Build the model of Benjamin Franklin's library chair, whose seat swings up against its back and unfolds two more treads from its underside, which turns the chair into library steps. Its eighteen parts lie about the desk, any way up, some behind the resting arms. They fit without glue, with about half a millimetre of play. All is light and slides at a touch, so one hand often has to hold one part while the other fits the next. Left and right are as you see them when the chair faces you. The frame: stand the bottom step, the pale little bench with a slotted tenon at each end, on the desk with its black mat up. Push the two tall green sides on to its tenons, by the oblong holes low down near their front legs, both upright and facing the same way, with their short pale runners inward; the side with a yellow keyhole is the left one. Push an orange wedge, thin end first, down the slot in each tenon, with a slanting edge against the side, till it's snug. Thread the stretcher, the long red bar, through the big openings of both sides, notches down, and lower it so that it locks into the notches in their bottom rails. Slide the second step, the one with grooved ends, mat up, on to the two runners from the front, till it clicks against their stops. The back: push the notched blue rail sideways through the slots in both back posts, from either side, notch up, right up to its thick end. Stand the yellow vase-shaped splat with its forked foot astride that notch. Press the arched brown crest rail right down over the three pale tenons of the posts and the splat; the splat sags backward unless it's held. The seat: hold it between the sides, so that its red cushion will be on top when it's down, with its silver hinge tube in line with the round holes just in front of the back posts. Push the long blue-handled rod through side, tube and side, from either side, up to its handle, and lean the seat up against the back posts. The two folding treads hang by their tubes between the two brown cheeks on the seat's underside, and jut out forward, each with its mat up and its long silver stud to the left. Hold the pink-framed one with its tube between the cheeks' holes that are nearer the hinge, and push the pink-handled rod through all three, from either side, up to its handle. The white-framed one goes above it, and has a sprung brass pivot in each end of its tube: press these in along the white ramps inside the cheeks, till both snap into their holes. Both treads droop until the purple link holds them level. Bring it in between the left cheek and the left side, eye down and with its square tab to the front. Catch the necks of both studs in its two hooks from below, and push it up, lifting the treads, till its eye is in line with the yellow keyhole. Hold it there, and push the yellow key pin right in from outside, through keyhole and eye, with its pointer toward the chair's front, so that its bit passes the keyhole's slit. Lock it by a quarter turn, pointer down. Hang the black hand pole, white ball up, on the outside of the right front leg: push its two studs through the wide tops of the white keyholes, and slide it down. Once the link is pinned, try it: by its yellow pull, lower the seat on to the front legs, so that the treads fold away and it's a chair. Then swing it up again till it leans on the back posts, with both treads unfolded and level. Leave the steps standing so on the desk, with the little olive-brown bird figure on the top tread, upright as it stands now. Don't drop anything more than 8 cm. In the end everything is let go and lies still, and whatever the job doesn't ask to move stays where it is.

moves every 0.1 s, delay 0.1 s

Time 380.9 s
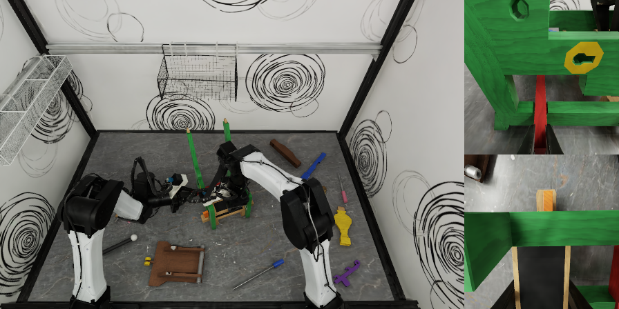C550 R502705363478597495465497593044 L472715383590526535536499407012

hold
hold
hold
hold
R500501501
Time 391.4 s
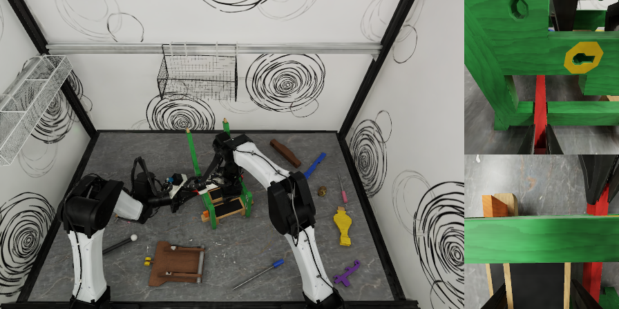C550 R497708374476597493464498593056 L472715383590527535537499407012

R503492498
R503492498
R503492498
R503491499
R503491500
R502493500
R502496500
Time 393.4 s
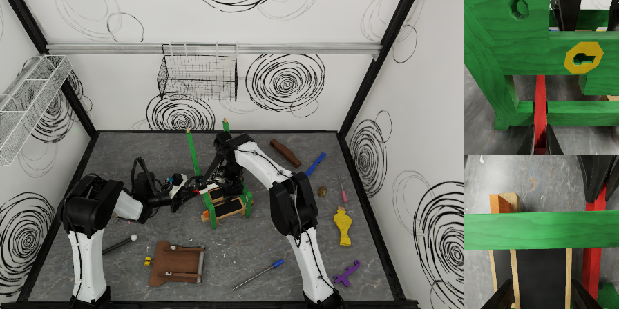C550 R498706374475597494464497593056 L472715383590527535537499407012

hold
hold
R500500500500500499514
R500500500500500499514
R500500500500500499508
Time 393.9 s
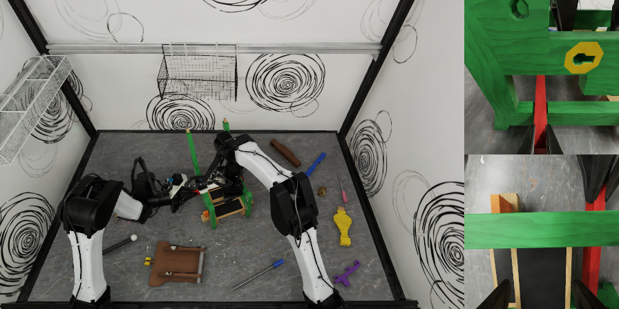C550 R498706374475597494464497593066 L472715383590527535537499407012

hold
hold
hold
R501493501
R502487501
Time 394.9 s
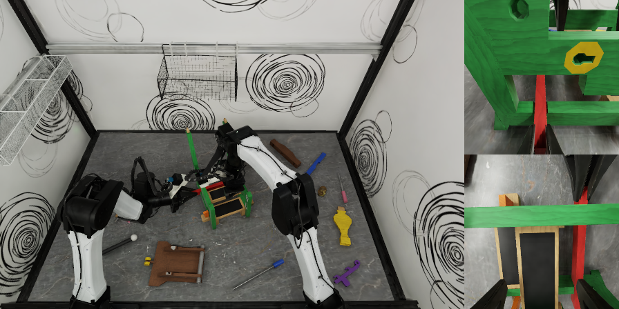C550 R499698375475597496465495593070 L472715383590527535537499407012

R514480497498512498500 L501495503
R523466496499523498500 L501495503501500500526
R529452496500532499500 L501495503501500500526
R537445499501542499474 L497491503503500499517
R543449500500548498474 L494485505507500498500
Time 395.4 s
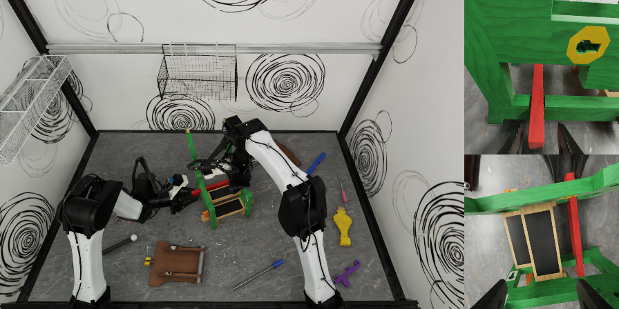C550 R505686375476597501484495598064 L472717381589531533537493407037

R548468512498553497486 L490480504509500498500
R550484523497555496500 L486476504510500498500
R553495535498556496500 L484472505512500498500
R555499541499556496500 L485471506513501498500
R557505542499555497500 L489473506513502498500
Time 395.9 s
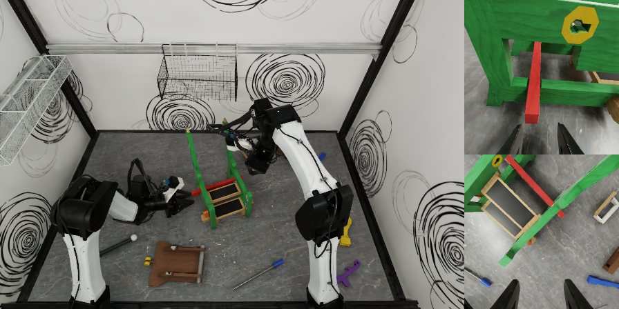C550 R524671380484597516544492589044 L467718378589533533538489408037

R558511541499555497500 L492476506512502498500
R559521539498555498500 L496477507512502498500
R558524539499555499500 L498478508512501498500
R557536541500555501500 L499478510512501498500
R556547544500555502500 L499478511512501498500
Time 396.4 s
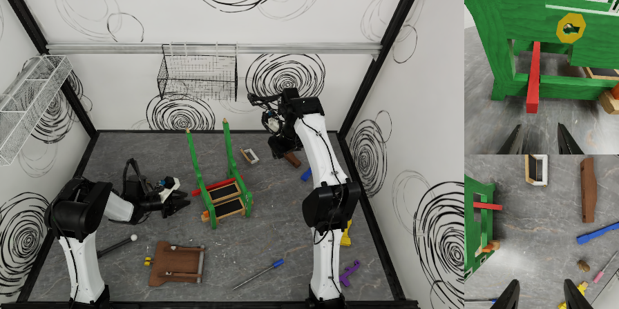C550 R546672394499597523590491543044 L465717377589532532537489408037

R556558544501555503500 L499477512513501498500
R557566545502555503500 L499477512513501498500
R556566540503553503500 L499477512513500498500
R556564536504551503500 L499477512513500498500
R551560530504546502500 L499477512513500498500
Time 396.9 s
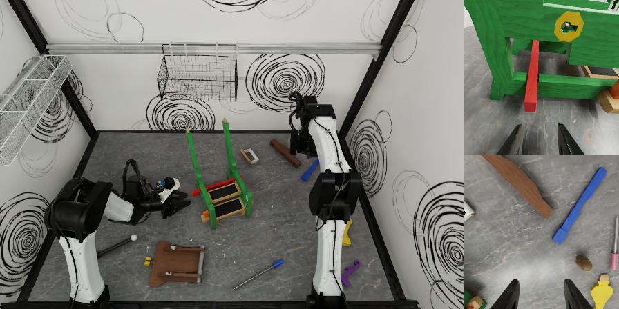C550 R568691407510598518598494480044 L465717376589532532537489408037

R547556526505542501500 L499477513513500498500
R536552521504533500500 L499476513513500498500
R527549517504525500500 L499476513513500498500
R517543515503516499500 L499476513513500498500
R512539513502509499500 L499476513513500498500
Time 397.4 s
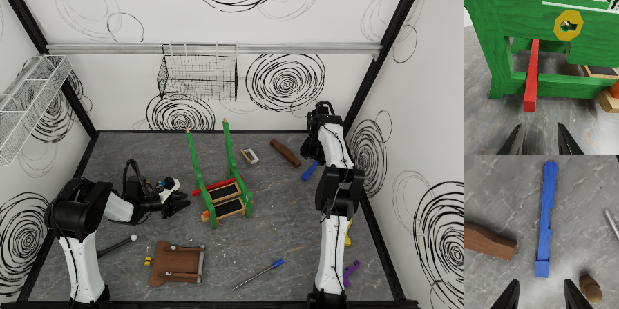C550 R582706413514598515581497441044 L465717376589532531537489408037

R508531512501506498500 L499477513513500498500
R507525508500504498500 L499478513513500498500
R507522506500504498500 L500483510511501498500
R506518505500503498500 L501486509509501499500
R506518505500503498500 L501488508508501499500
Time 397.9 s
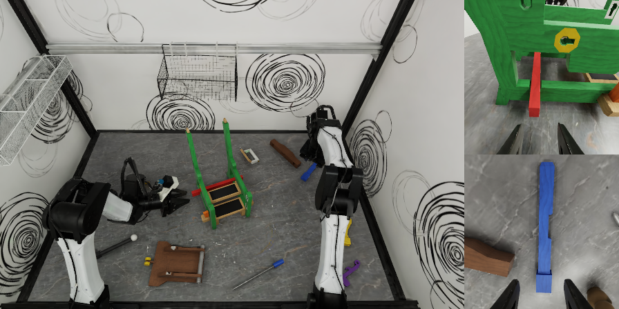C550 R583710415515598516579498438044 L465714378589530533537492407037

R506518504499503498500 L500488509508500499500
R506518503499503498500 L500488509508500499500
R506518503499503498500 L500488509508500499500
R506518503499503498500 L501488508508500499500
R506518503499503498500 L501488508508500499500
R506518503499503498500 L500488508507500499500
R505517503 L500489508507500499500
R504513502 L500489508507500499500
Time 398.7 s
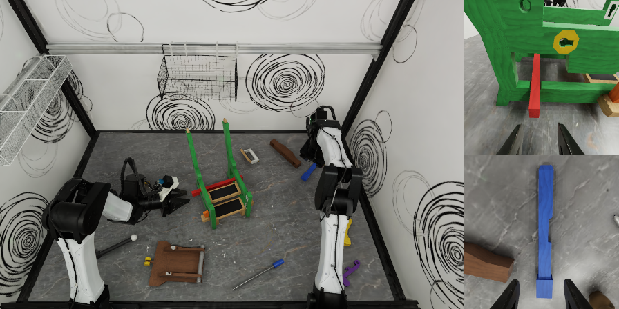C550 R584712416516597516578498437044 L465714378590530533537493407037

R502507501 L500489508507500499500
R502501501 L500489508507500499500
L500489508507500499500
L501490508506500499500
L501491506505500500500
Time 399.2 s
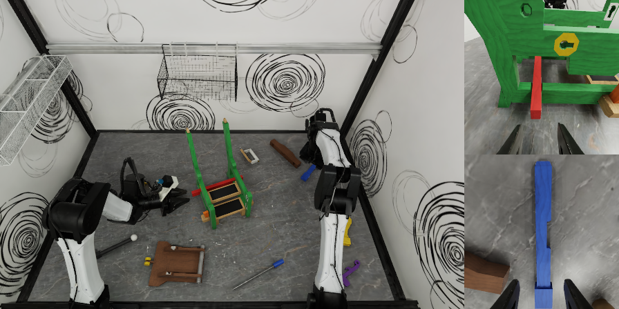C550 R585715416517597515577497436044 L464713378590529534537495407037

L501493505504500500500
L501495503
L500497503
L500497503
L500497503
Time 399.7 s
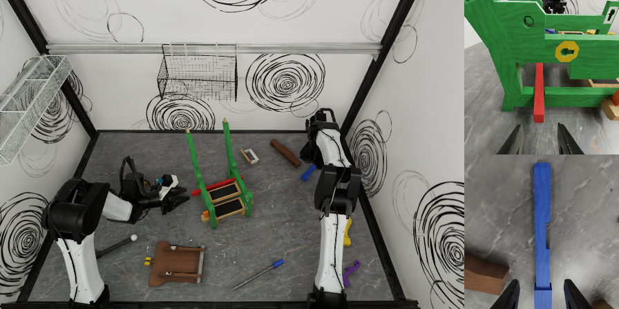C550 R585715416517597515577496436044 L465712379590528534537497407037

L501497503
L501497503
R501503501 L500497503
R502507502 L500497503
R503512503 L501497503
R504515503 L501497503
R504516503 L500497503
R502516502 L500498503
R501515502 L500497503
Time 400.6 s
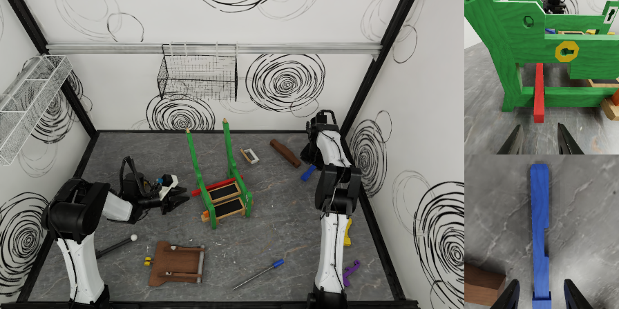C550 R586718417517597516576497435044 L465712379590528534537497407037

R501514502 L501497503
R501512503 L501497503
R501512502 L501498502
R501512502 L500497503
R500510502 L500497503
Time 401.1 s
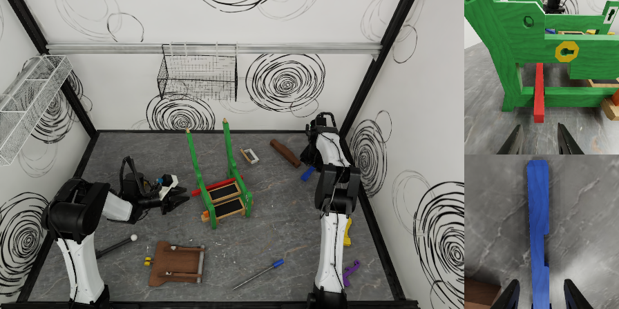C550 R587721418517597516576497435044 L465712379590528535537497407037

R499508501 L501498502
R499507500 L501498502
R499506500 L501498502
R499505500 L500498502
R499505500 L500498502
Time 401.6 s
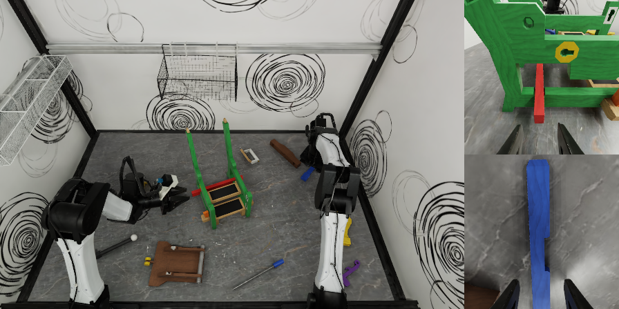C550 R587722418518597516576497435044 L465712379590528535537498407037

R499505500 L500498502
R499505500 L500498502
R499505500 L500498502
R499505500 L500498502
R499504500 L500498502
R499503500 L500498502
R499502500 L500498502
R499502500
R499502500
